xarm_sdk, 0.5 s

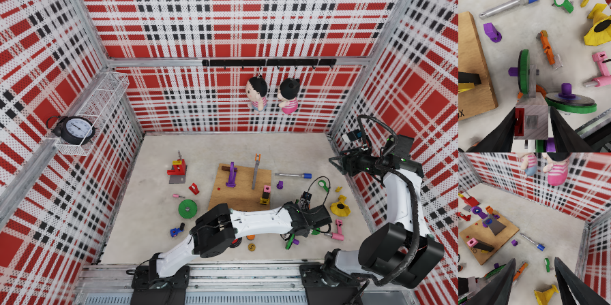R 346 -358 282, 72 41 -57, 49 -87 0, 61. L 183 -209 87, 44 -27 -86, -49 -87 2, 52. Camera -126 56 880, 64 0 -77, -1 -100 0
right.set_servo_cartesian([346.5, -357.5, 281.6, -179.5, -55.4, 29.1])
right.set_gripper_position(550)
left.set_servo_cartesian([183.0, -209.1, 87.4, 178.5, -30.7, -28.7])
left.set_gripper_position(469)

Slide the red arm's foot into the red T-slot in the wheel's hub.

right.set_gripper_position(543)
left.set_servo_cartesian([182.6, -205.2, 86.5, 179.7, -29.8, -29.4])
left.set_gripper_position(465)
